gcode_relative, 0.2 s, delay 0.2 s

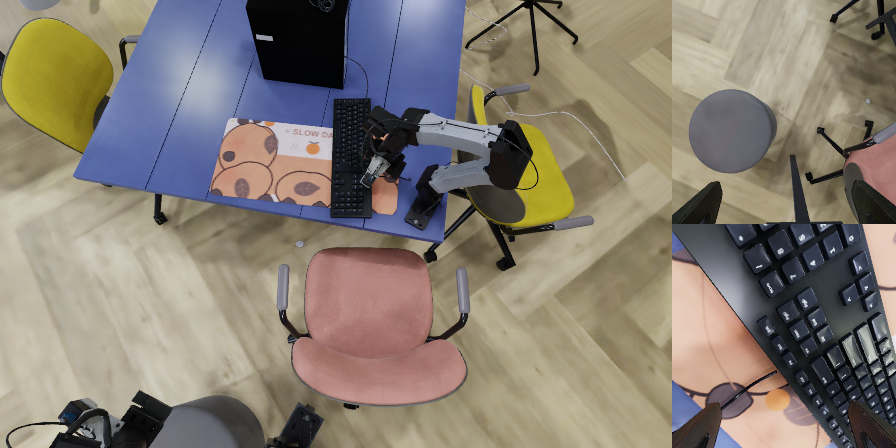R 186 -383 70, 24 11 -97, 97 -2 23, 89. L 279 443 296, 46 0 -89, -2 -100 -1, 92. Camera 9 154 1074, 18 -30 -94, -86 -51 0

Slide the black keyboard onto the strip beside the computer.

T1 G91 G1 X1.8 Y1.1 Z-14.5 A0.0 B-0.1 C-0.2 S88.9
